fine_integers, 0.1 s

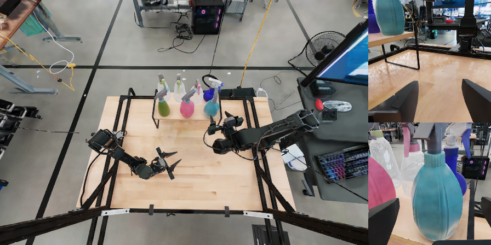R 96 -163 259, 93 32 -19, 32 -95 -3, 78. L -95 49 136, 50 -86 -4, -86 -50 -3, 40. Camera -253 8 928, 42 1 -91, 1 -100 0
9567,-16348,25910,-22370,-3419,-18363,7838,-9537,4894,13633,16183,-9588,15774,3984

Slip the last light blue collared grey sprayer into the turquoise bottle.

done
